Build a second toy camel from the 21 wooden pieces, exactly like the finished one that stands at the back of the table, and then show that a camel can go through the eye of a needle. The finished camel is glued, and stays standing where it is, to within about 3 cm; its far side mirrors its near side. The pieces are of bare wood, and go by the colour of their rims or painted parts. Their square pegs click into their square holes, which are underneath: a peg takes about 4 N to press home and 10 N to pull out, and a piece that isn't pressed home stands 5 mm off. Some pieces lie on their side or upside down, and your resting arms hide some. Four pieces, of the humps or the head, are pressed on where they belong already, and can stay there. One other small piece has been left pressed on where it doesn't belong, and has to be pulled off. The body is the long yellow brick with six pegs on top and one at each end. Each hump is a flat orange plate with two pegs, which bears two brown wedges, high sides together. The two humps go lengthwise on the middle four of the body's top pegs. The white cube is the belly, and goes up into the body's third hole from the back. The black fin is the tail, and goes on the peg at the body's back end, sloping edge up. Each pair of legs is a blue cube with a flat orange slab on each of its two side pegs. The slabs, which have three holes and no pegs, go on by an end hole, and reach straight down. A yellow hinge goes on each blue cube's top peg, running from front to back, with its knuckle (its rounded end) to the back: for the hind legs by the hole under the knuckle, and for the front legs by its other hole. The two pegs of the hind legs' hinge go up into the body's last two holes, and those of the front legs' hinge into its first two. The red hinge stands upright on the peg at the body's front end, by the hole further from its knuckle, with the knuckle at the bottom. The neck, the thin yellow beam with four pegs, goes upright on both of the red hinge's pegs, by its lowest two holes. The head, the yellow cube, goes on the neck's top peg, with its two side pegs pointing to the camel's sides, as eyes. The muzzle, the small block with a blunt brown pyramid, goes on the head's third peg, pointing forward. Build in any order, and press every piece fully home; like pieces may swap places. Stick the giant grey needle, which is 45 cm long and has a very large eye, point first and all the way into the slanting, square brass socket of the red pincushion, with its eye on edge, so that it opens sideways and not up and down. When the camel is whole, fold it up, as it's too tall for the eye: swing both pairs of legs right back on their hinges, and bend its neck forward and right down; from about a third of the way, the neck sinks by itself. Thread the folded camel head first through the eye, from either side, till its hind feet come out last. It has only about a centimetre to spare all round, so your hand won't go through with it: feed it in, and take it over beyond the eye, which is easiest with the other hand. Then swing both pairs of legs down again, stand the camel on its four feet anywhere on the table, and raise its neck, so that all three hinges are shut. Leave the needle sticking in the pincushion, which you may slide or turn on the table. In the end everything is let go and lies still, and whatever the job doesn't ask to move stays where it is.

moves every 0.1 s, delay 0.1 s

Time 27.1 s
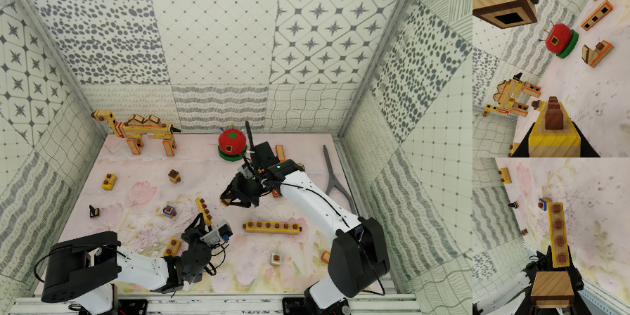C551 R489665347424565500564575483030 L471684343507515599552584483031

R501506499 L500497500
R501506499 L500498500
R501506499 L500498500
R506502502 L500498500
R510498505500499499490 L500498500
R511499509504497497490 L500498500
R510502511507494496490 L500498500
